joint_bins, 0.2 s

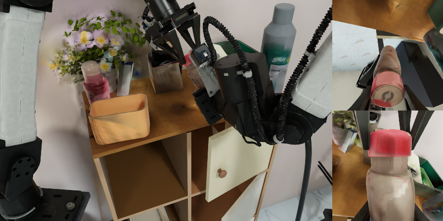R joints 65 99 27 52 42 -10, 265 -13 111, 91 34 -24, 42 -82 39, 47. L joints -31 115 106 -79 32 -78, 290 31 178, -24 -48 -84, 74 -65 16, 45. Camera -243 2 428, 79 13 -60, 12 -99 -6

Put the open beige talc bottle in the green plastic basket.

134 141 134 140 149 119 4 128 130 132 124 127 112 0
